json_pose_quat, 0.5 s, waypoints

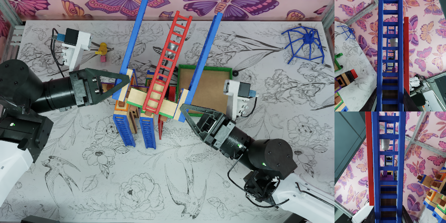R 244 -33 329, 46 82 34, 49 9 -87, 31. L 289 88 367, 23 -97 2, -48 -9 87, 31. Camera 3 2 866, 40 0 -92, 0 -100 0
{"right": {"position": [0.244, -0.033, 0.329], "rotation": [0.737, -0.572, 0.033, -0.359], "gripper": 0.031}, "left": {"position": [0.289, 0.088, 0.367], "rotation": [0.666, 0.693, -0.097, 0.258], "gripper": 0.031}}

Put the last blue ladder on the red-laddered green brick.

{"right": {"position": [0.243, -0.031, 0.333], "rotation": [0.739, -0.570, 0.028, -0.358], "gripper": 0.000}, "left": {"position": [0.285, 0.087, 0.370], "rotation": [0.669, 0.691, -0.108, 0.253], "gripper": 0.000}}
